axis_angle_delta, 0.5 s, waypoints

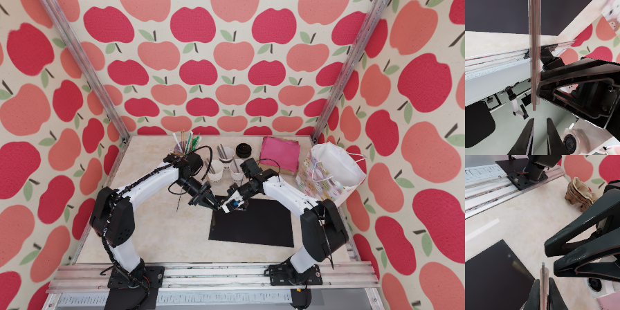R 222 -21 155, -24 81 -54, 69 53 50, 7. L 202 1 189, -48 -75 -46, 54 -66 51, 13. Camera -114 -48 890, 63 -2 -78, -1 -100 1

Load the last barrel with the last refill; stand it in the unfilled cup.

right position: 2.3 -0.7 2.7; rotation: -0.25 0.39 -0.89 13.7; gripper: 0.0
left position: 5.2 9.0 -2.5; rotation: 0.60 -0.80 0.03 22.1; gripper: 1.9
